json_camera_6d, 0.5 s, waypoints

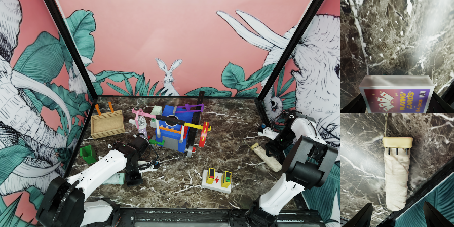R 517 186 881, 0 64 77, 82 -43 37, 71. L -161 289 823, 0 61 80, 22 78 -59, 81. Camera 888, 1 -63 -77
{"right": {"position": [0.517, 0.186, 0.881], "rotation": [-0.568, -0.633, 0.525, 0.823, -0.434, 0.367], "gripper": 0.071}, "left": {"position": [-0.161, 0.289, 0.823], "rotation": [0.975, -0.176, 0.133, 0.220, 0.776, -0.591], "gripper": 0.081}}

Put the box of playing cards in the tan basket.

{"right": {"position": [0.517, 0.186, 0.881], "rotation": [-0.568, -0.633, 0.525, 0.823, -0.434, 0.367], "gripper": 0.072}, "left": {"position": [-0.194, 0.245, 0.798], "rotation": [0.800, -0.526, 0.288, 0.596, 0.642, -0.482], "gripper": 0.070}}
